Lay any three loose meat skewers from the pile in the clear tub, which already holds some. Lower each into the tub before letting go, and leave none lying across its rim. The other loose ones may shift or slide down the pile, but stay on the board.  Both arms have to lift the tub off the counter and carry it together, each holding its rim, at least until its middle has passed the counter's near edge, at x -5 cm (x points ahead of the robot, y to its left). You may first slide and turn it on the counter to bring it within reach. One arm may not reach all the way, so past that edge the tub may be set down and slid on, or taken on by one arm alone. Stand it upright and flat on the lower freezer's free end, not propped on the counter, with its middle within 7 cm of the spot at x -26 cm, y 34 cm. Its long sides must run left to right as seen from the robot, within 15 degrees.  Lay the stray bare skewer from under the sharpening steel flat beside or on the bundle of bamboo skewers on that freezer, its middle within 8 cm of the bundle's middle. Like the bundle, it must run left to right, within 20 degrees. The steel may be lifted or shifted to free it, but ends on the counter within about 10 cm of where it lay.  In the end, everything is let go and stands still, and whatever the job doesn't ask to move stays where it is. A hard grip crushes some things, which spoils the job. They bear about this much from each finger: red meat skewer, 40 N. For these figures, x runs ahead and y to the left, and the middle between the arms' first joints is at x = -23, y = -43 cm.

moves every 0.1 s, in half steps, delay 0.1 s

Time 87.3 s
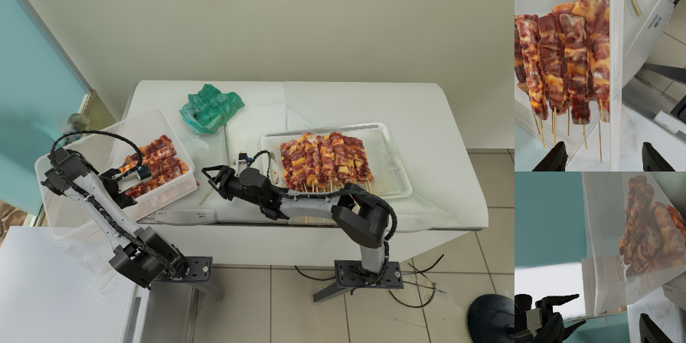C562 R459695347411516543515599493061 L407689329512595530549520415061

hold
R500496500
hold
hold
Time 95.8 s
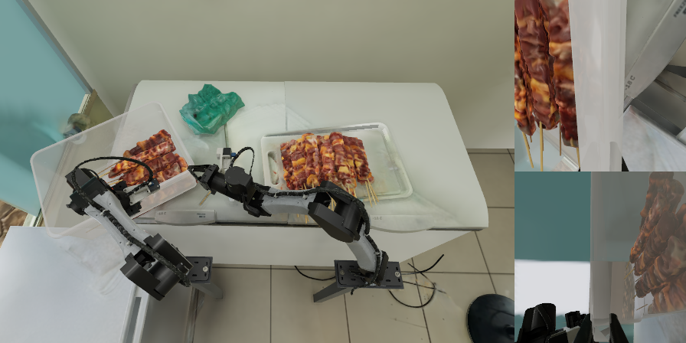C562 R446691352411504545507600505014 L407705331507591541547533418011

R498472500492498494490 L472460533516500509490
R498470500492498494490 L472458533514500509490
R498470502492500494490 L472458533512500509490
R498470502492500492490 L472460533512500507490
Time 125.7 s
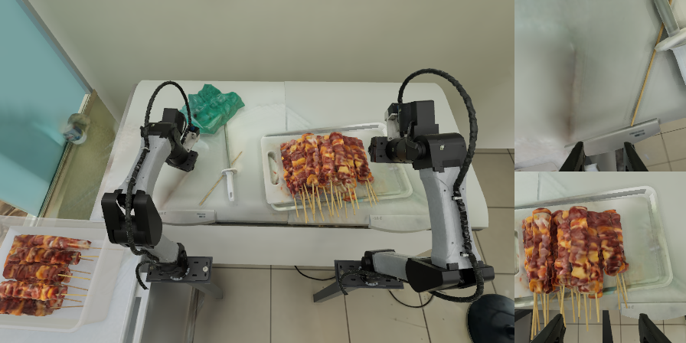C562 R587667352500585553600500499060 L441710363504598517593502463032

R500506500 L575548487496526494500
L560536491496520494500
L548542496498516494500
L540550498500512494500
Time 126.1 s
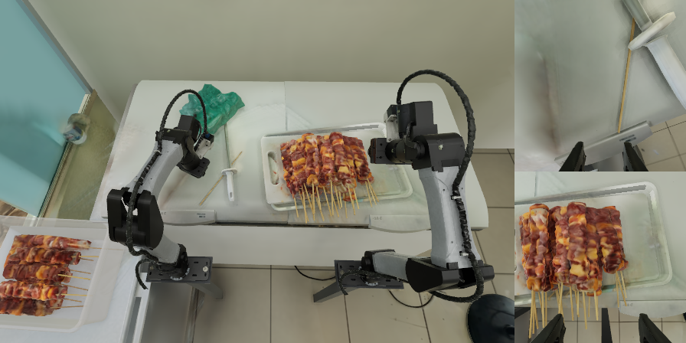C562 R587668351501585552600500499060 L450716360506599515588502453032

L540562494498512496500
L542556494498512496500
L532538503498508494500
L522536507498504494500
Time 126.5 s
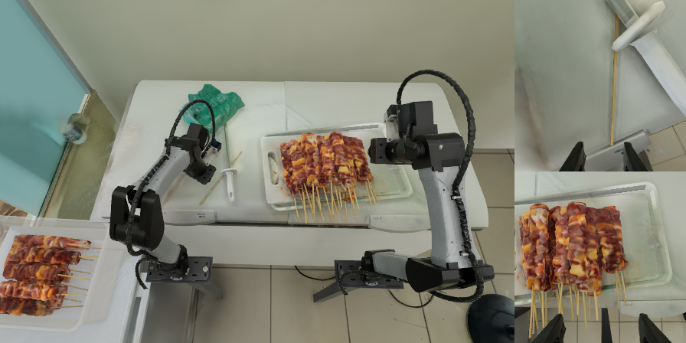C562 R587668351501585552600500499060 L455723358507599514585502447032

L514538507496502496500
L512542501494502496500
L510542498492502496500
L512538499492502496500
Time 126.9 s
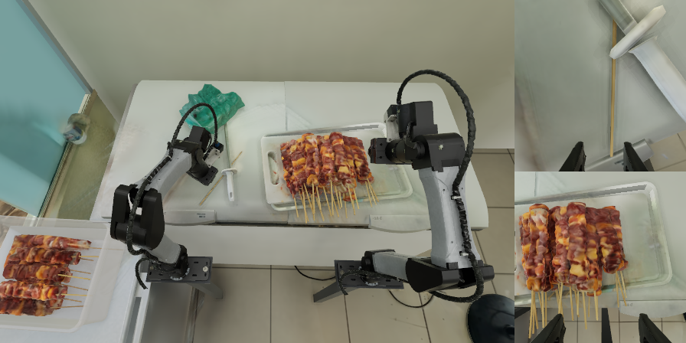C562 R587668351501585552600500499060 L455726359507598516585503447032

L512536499492502496500
L512538499492502496500
L512536497492502496500
L512530495492502496500
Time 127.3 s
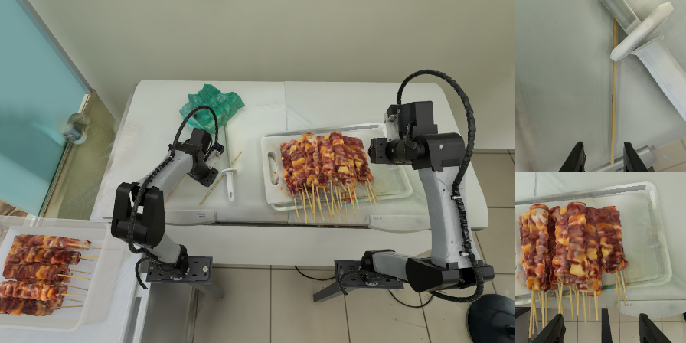C562 R587668351501585552600500499060 L455729360507598517584503447032

L512524495492502496500
L510520494492502496500
L510520494492502496500
L510520492492502498500
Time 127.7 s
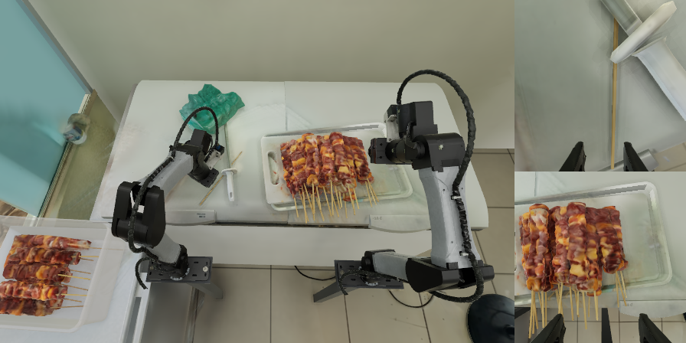C562 R587668351501585552600500499060 L456730360508598517584503446032

L510518492492502498500
L508512494494502498500
L504504498
hold
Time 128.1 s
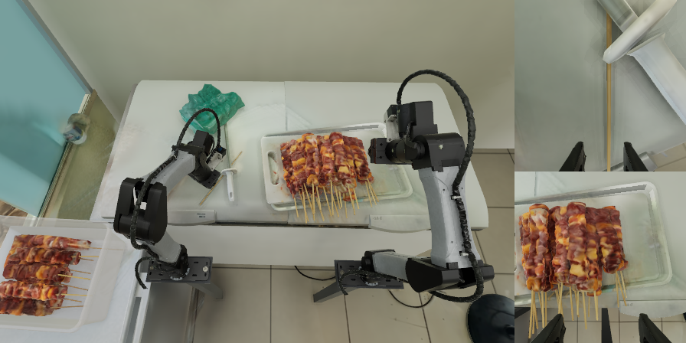C562 R587668351501585552600500499060 L457732359508599514584500446032

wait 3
L498504500
L500510500
L500512500
L498518500500498500500
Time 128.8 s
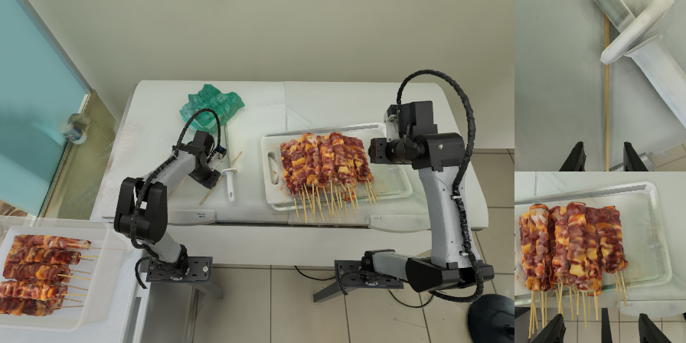C562 R587668351501586552600500499060 L457733359509599513584500445032

L498520500
L500518500
L500516502
L500516502
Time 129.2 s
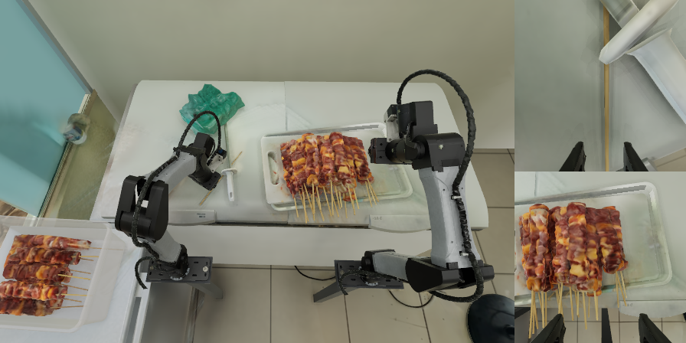C562 R587668351501585552600500499060 L457735359509599513584500445032

L500514502
L500518500
L500518502
L500516502
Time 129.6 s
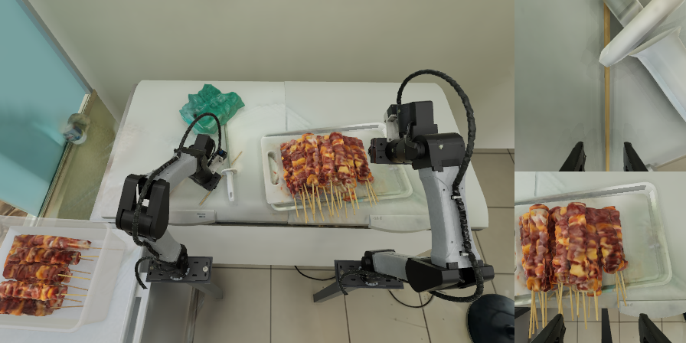C562 R587668351501585552600500499060 L457737359509599513584500445032

L500516502
L500518502
L498516500
L498518500
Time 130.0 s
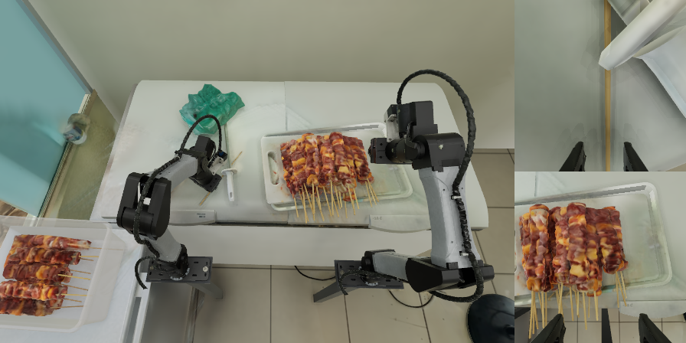C562 R587668351501585552600500499060 L457740359509599513584500445032

L500518502
L500516502
L500518502
L500518502
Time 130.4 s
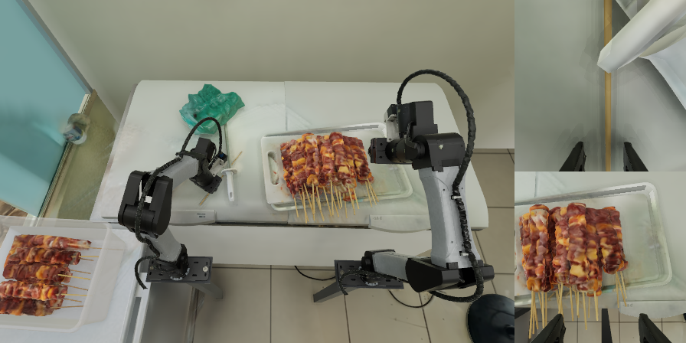C562 R587668351501585552600500499060 L457742359509599513584500445032

L500516502
L500500500
L500500500500500500500
L500498500
L500496500
L500494498
L500494500
L500494500500500500468
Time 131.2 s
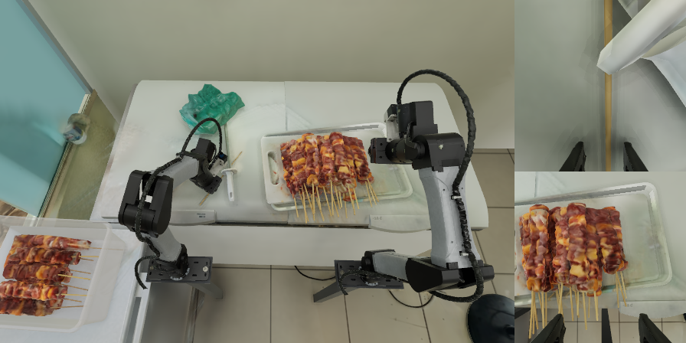C562 R587668351501585552600500499060 L457743359509599513584500445032

L500494502500500500468
L500494502500500500488
L500494502
L500494502
